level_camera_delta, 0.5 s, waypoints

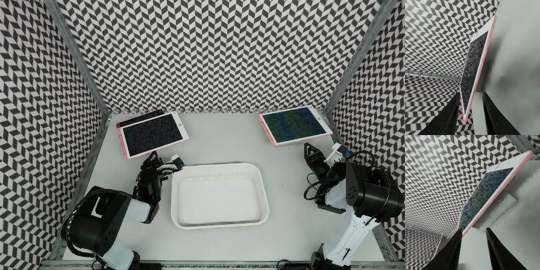R 417 769 543, -14 6 99, 58 82 4, 39. L -196 760 502, -8 19 98, 33 93 -15, 37. Camera 882, -2 78 63, 100 2 0

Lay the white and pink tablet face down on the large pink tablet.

R508509509498497513499 L496513507502501492501
